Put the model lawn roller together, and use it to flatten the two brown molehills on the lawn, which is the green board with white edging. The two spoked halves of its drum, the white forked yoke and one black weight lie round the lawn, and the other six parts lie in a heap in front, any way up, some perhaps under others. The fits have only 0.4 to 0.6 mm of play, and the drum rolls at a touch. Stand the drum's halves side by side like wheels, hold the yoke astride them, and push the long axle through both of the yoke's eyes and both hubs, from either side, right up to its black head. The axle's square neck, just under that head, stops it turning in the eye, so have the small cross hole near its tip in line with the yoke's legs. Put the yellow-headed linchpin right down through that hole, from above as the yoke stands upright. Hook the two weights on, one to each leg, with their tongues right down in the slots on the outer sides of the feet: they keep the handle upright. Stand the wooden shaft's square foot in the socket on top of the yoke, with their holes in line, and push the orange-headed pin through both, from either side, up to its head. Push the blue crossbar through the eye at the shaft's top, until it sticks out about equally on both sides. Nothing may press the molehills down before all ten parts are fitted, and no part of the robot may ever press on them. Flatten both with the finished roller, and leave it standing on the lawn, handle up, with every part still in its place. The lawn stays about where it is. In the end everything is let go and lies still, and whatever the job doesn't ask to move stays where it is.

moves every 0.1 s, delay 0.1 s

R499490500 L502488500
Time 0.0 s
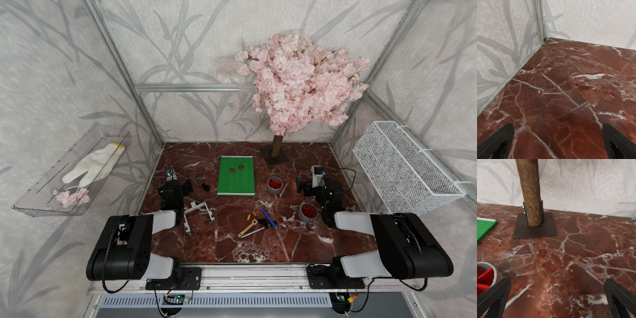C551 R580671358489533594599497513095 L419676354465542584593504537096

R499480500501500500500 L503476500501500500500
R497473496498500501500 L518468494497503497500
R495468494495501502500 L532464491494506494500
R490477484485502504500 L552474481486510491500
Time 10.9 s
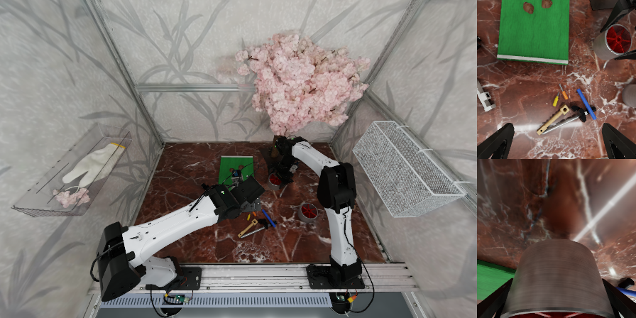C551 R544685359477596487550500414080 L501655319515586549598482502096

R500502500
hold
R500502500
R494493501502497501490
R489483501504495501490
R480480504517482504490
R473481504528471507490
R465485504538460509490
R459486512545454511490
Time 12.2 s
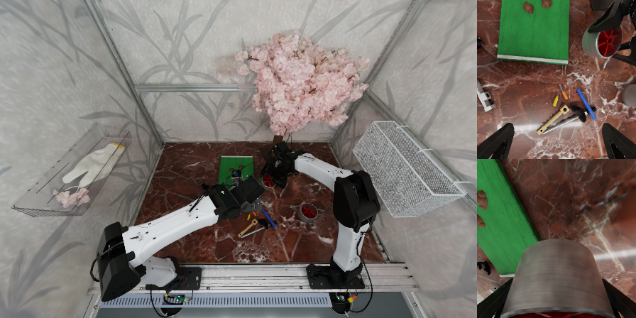C551 R530682358460590519585544471080 L501655319515586549598482502096

R435479528557447517490
R433475525558447519490
R433474523559447519490
R434479519559447519490
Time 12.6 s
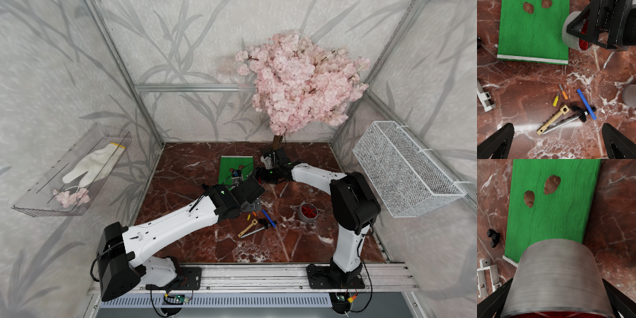C551 R515680364437571530577555532080 L501655319515586549598482502096

R438489515557447518490
R444495509556446517490
R447492506556446518490
R449484506559445520490
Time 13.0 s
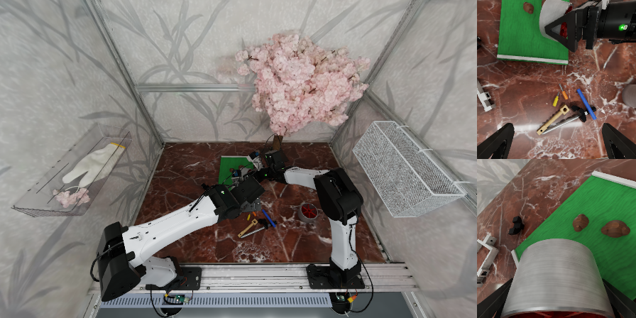C551 R501684368417551520544538581080 L501655319515586549598482502096

R453485503554451520490
R457494497548456518490
R470506491533469514490
R479515487521479510490
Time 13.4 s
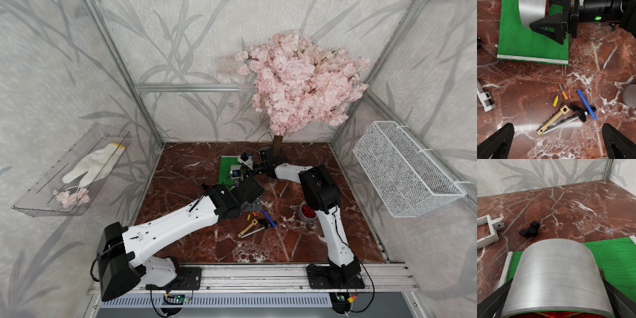C551 R490683372406534503503501600080 L501655319515586549598482502096

R486515485511486507490
R488510489509490507490
R489504492508492507490
R490499493508492507490
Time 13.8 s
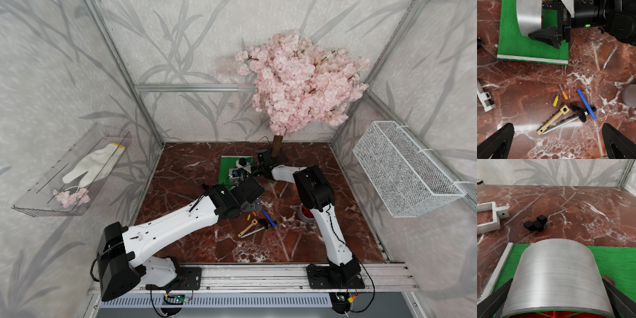C551 R489687371406533500499498600080 L501655319515586549598482502096

R490499493507493506490
R490500492506493506490
R490500493505493506490
R490500493505493506490
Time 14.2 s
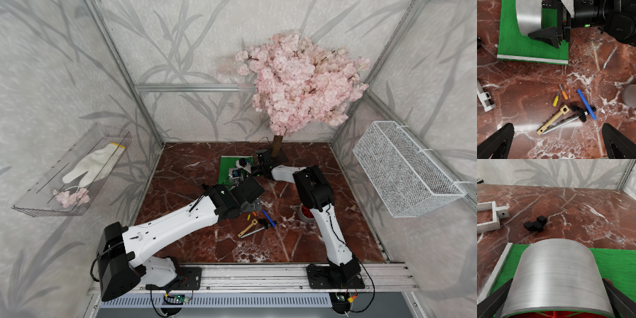C551 R489687370405532499498496600080 L501655319515586549598482502096

R491500493505494505490
R494498495504496503490
R497498498503498502490
R499498500
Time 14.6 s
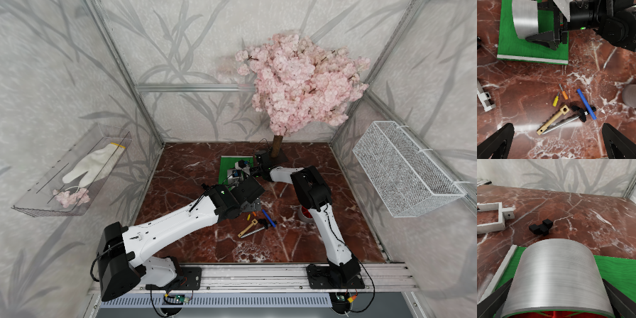C551 R486687368404529495492493599080 L501655319515586549598482502096

R501500502
R502501502
R502502502
R502502501
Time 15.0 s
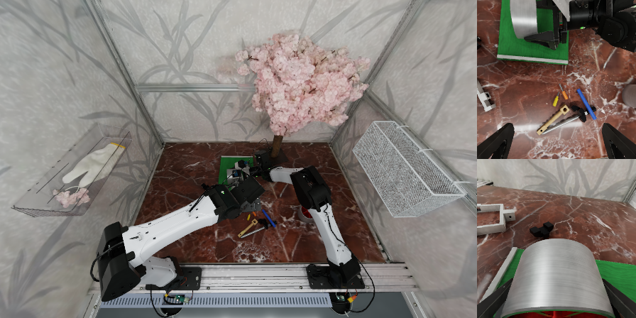C551 R486686368404528495492491599080 L501655319515586549598482502096

R502502501
R502502501
R502502501
R502502501
R501502501
R499503500
R498505500
R498505500
R499503501
R499501501501500500514
R499499502
